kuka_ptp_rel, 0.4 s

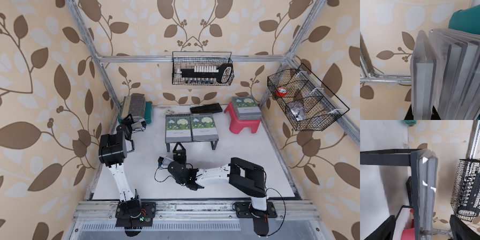R joints 73 115 62 32 68 -71, 281 85 148, 99 7 -14, 14 2 99, 71. L joints 14 121 52 70 11 90, 527 414 141, 100 7 1, 0 1 -100, 14. Camera -120 71 887, 63 1 -77, 0 -100 -1

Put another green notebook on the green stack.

R: PTP_REL {A1 -0.14, A2 0.14, A3 0.14, A4 0.15, A5 -0.15, A6 -0.10}
R: GRIP(72.2)
L: PTP_REL {A1 -0.02, A2 0.12, A3 -0.02, A4 -0.26, A5 -0.07, A6 -0.02}
L: GRIP(0.0)
